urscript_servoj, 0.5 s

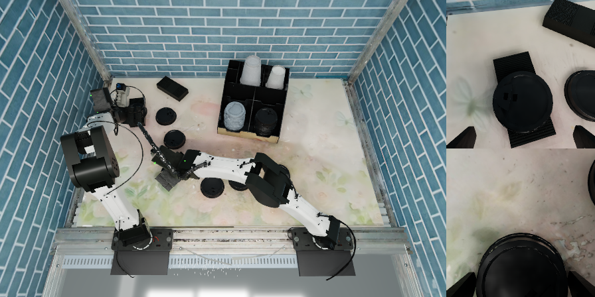R joints 67 142 115 -35 8 13, 245 229 17, 29 38 -88, 79 -62 0, 90. L joints 18 109 69 -9 17 18, 478 406 85, 68 -9 -72, -12 -99 1, 94. Camera -139 46 936, 47 -1 -88, 0 -100 1
servoj([1.1751, 2.4733, 2.0115, -0.6181, 0.1436, 0.2313]) # right
rq_move(12) # right
servoj([0.3181, 1.8964, 1.2062, -0.1599, 0.2946, 0.3148]) # left
rq_move(1) # left

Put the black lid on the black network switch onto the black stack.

servoj([1.1764, 2.4435, 2.0307, -0.6512, 0.1463, 0.2370]) # right
rq_move(22) # right
rq_move(0) # left
